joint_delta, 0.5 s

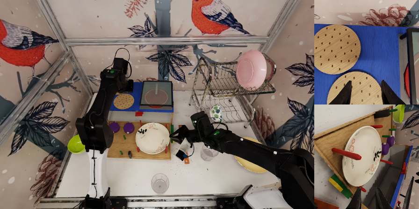R joints 34 86 49 -7 -28 -112, 282 -18 138, 26 75 -61, 25 56 79, 18. L joints -9 130 138 -64 -4 -6, 553 237 224, 55 0 -83, -2 -100 -1, 44. Camera -48 61 797, 64 0 -77, -1 -100 -1

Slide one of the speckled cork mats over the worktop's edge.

R465410520437416630513 L500500500500500500501
